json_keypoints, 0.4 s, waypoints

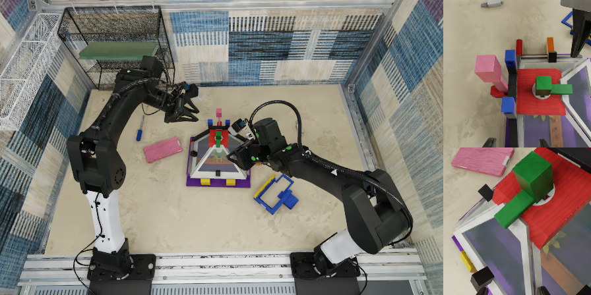R 325 -40 131, 36 66 -66, 70 -66 -28, 33. L 425 82 219, 2 -77 -64, -100 3 -7, 27. Camera -102 -11 898, 51 1 -86, -1 -100 -2
{"right": {"points": [281.5, -119.2, 210.3, 306.5, -23.0, 138.1, 343.3, -57.8, 123.7]}, "left": {"points": [422.7, 174.8, 295.2, 401.5, 83.1, 217.2, 448.5, 81.4, 220.5]}}

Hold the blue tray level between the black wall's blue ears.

{"right": {"points": [249.3, -95.4, 245.3, 275.7, -20.6, 151.4, 290.5, -68.2, 132.7]}, "left": {"points": [422.8, 174.8, 295.4, 402.1, 83.0, 217.4, 447.9, 81.4, 220.7]}}
